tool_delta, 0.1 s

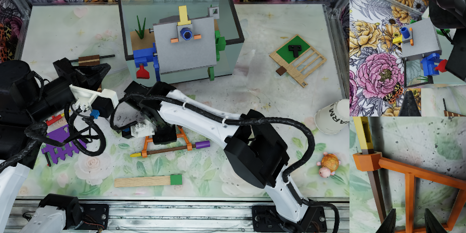R -44 816 237, 0 100 -7, -16 7 99, 40. L -163 531 308, 69 26 68, 4 92 -39, 0. Camera 844, -1 94 34, 100 2 0

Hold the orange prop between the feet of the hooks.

R499499514500499500499 L500500500
